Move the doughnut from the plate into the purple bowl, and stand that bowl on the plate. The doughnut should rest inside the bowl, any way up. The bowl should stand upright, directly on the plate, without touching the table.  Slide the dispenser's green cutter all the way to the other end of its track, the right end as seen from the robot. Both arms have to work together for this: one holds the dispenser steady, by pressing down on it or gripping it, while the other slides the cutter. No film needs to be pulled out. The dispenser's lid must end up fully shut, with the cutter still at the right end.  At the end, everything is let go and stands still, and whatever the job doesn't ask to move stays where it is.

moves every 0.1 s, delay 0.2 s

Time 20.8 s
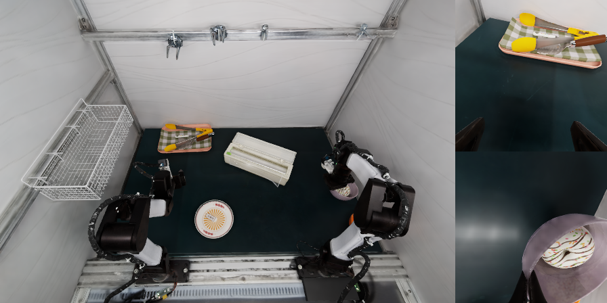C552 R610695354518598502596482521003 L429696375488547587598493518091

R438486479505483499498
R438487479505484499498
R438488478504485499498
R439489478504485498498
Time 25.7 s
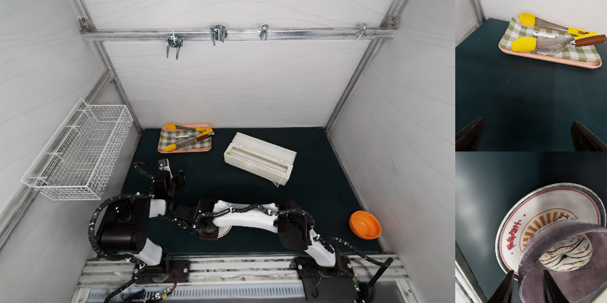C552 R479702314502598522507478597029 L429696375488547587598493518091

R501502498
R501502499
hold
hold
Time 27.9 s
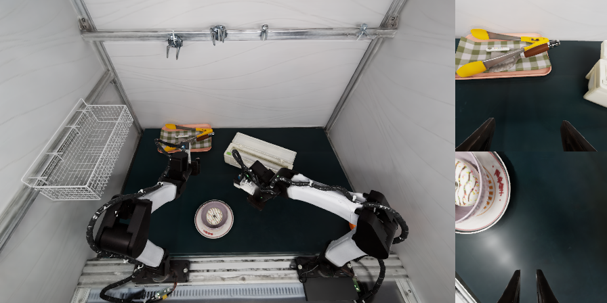C552 R521689339470593519557502582016 L455682387508551585600499492068

R540485546503514533500 L554513514487519507493
R541486546504514533500 L555513514488520507490
R541485546505513533500 L555514513488520507493
R542484547506513533500 L554514513489520507491
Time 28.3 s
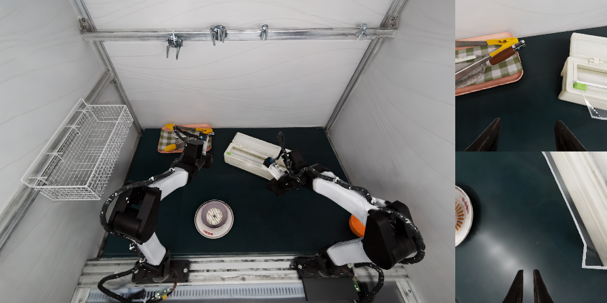C552 R541688354451583526574523563011 L472682394520560578596503474055

R543487548506513532500 L553513513489519506494
R543491545504513530495 L541513508490516505495
R543490544504513530495 L529512503491512505500
R532487536505510525493 L514511497493508504500
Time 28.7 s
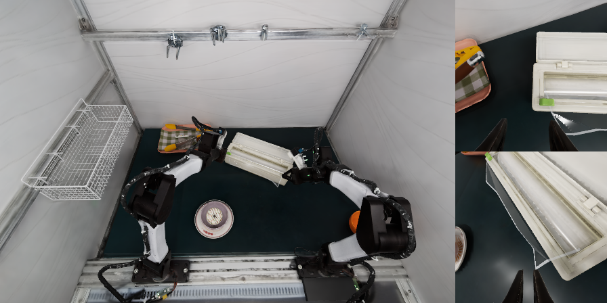C552 R558687368439569538577543547011 L488683401529566569590505458045

R522482532507506519500 L507509496495505503500
R507477523509501512500 L502508496496503502500
R501477517509499507500 L502506498497502501500
R497482511508498505500 L502505499
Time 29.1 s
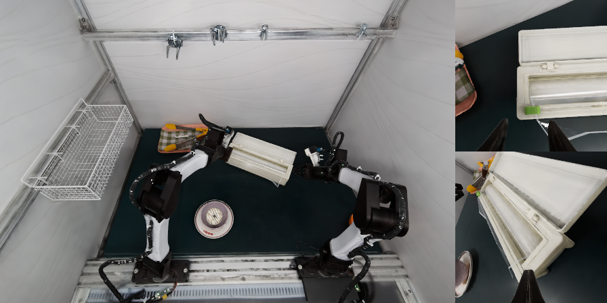C552 R573690378431554548571563531000 L495685402533571563586505449043

R498486509506498503500 L502504500
R499487509506498502500 L502503500
R499488508505499502500 L502502500
R500490507505499501500
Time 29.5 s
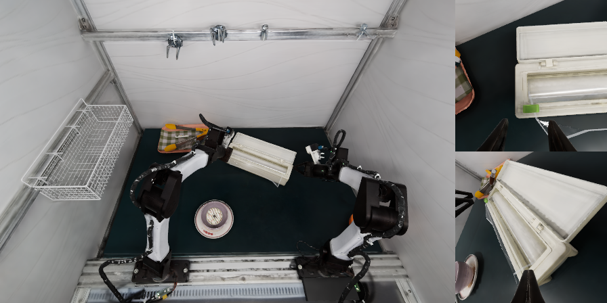C552 R572688379429550549569565533000 L495686402533572561585504448043

R500494505503499501500
R501497503
R501499502
hold
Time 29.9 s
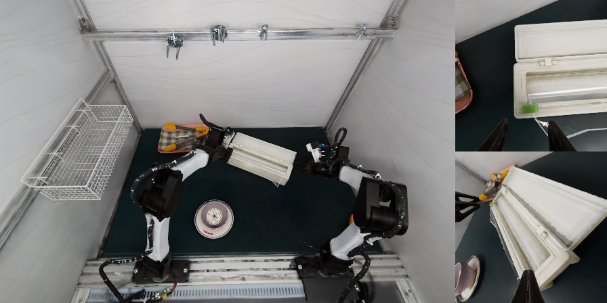C552 R572685381428547550567564536000 L495687402534572560585504448043

hold
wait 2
R499513504 L503509506
R497524508 L507518511
R497530508 L506522510
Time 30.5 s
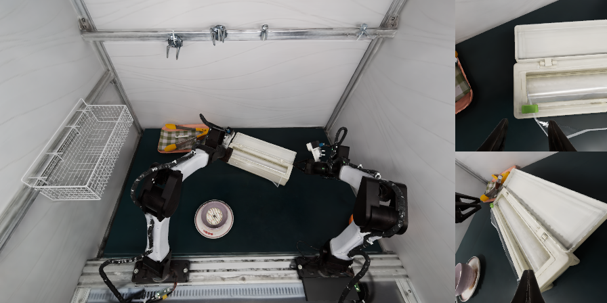C552 R572685382427547551567565536000 L495687402534572560585504448043

R497529504 L504520507
R497526500 L502512504
R496525498 L502509503503500499500
R496519497 L501509501
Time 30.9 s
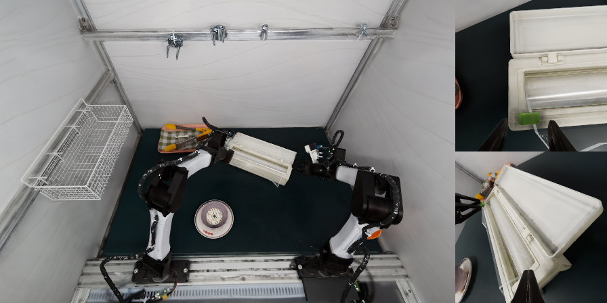C552 R573692385428547551567565537000 L497694404533574559585504448043

R496513497 L499511498
R496511495 L499511497
R496511494497501499500 L499509497
R496511493496501499500 L499508497
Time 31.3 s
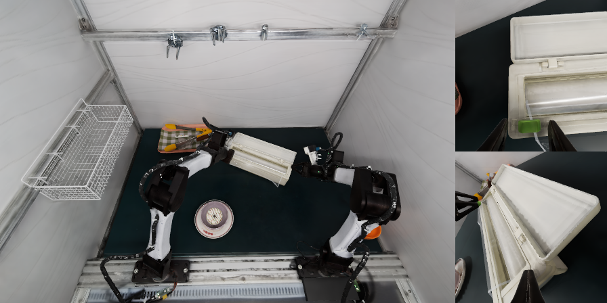C552 R573695386427545552567563539000 L497694405534572561585504448043

R496511493496501499500 L499508497
R496511493495501499500 L499507497
R497511493495501499500 L499504498
R498511493494501499500 L499504498
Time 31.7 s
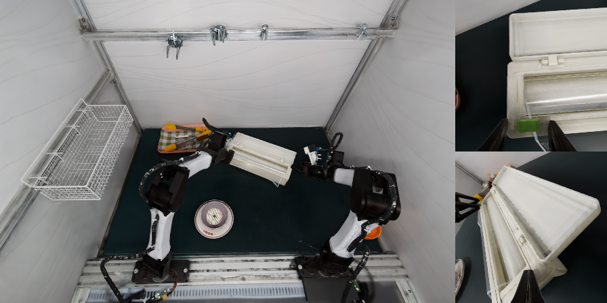C552 R573695386427544553567563540000 L497695405534572561585504448043

R499510493494501499500 L498504498
R499510493494501499500 L498503498
R499510493494501499500 L498503498
R499510493494501499500 L498503498
